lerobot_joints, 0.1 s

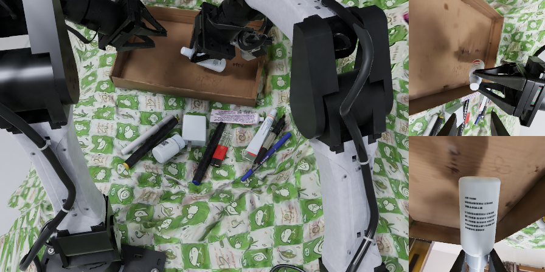R joints 29 129 111 -54 -25 107, 409 120 104, 3 50 -86, -96 -24 -17, 22. L joints 20 108 82 -60 51 2, 386 191 155, 31 -70 -64, 12 -64 76, 32. Camera -118 -2 713, 49 10 -87, 20 -98 0
{"right_j1.pos": 28.9, "right_j2.pos": 129.5, "right_j3.pos": 110.5, "right_j4.pos": -54.2, "right_j5.pos": -24.9, "right_j6.pos": 106.6, "right_grip.pos": 23, "left_j1.pos": 19.8, "left_j2.pos": 107.9, "left_j3.pos": 82.5, "left_j4.pos": -60.0, "left_j5.pos": 50.7, "left_j6.pos": 2.1, "left_grip.pos": 35}

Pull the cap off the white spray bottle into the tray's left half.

{"right_j1.pos": 29.0, "right_j2.pos": 129.3, "right_j3.pos": 110.2, "right_j4.pos": -53.8, "right_j5.pos": -24.9, "right_j6.pos": 106.6, "right_grip.pos": 17, "left_j1.pos": 18.5, "left_j2.pos": 110.2, "left_j3.pos": 81.8, "left_j4.pos": -58.6, "left_j5.pos": 53.3, "left_j6.pos": 2.1, "left_grip.pos": 35}
